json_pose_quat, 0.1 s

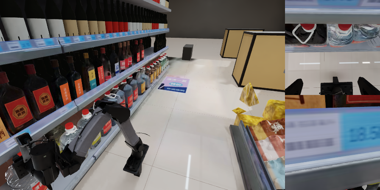R 324 45 283, 99 -17 1, -17 -98 -4, 38. L 197 349 326, 50 -1 -87, -1 -100 0, 92. Camera -249 267 718, 32 -85 -43, -94 -35 0
{"right": {"position": [0.324, 0.045, 0.283], "rotation": [0.048, 0.700, -0.074, 0.709], "gripper": 0.038}, "left": {"position": [0.197, 0.349, 0.326], "rotation": [0.004, 0.966, -0.006, 0.260], "gripper": 0.092}}

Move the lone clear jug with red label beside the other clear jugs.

{"right": {"position": [0.329, 0.060, 0.255], "rotation": [0.069, 0.708, -0.040, 0.702], "gripper": 0.000}}
